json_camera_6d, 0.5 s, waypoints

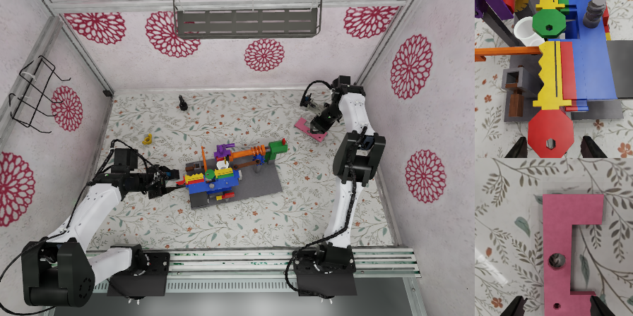R 319 -128 997, -20 29 94, 63 -70 35, 48. L -212 81 843, 66 5 75, 18 96 -22, 44. Camera 905, -2 -44 -90
{"right": {"position": [0.319, -0.128, 0.997], "rotation": [-0.752, -0.658, 0.041, 0.628, -0.696, 0.348], "gripper": 0.048}, "left": {"position": [-0.212, 0.081, 0.843], "rotation": [0.725, -0.280, -0.629, 0.178, 0.959, -0.221], "gripper": 0.044}}

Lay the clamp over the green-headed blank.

{"right": {"position": [0.319, -0.129, 0.997], "rotation": [-0.749, -0.661, 0.040, 0.632, -0.694, 0.345], "gripper": 0.049}, "left": {"position": [-0.223, 0.076, 0.824], "rotation": [0.714, -0.276, -0.643, 0.190, 0.961, -0.201], "gripper": 0.044}}
